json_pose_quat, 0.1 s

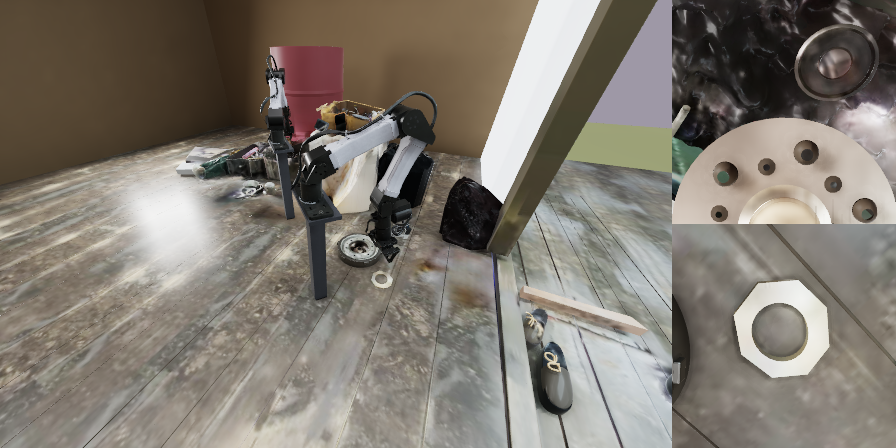R 269 -329 173, 17 0 -99, 0 -100 0, 91. L 131 816 330, 13 45 -88, 96 -26 1, 29. Camera -146 -899 789, 29 76 -58, 94 -35 0
{"right": {"position": [0.269, -0.329, 0.173], "rotation": [0.001, -0.996, -0.001, -0.085], "gripper": 0.091}, "left": {"position": [0.131, 0.816, 0.330], "rotation": [0.141, -0.771, -0.590, -0.194], "gripper": 0.029}}

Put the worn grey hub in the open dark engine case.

{"right": {"position": [0.270, -0.329, 0.173], "gripper": 0.092}, "left": {"position": [0.132, 0.833, 0.292], "rotation": [0.140, -0.768, -0.596, -0.190], "gripper": 0.000}}
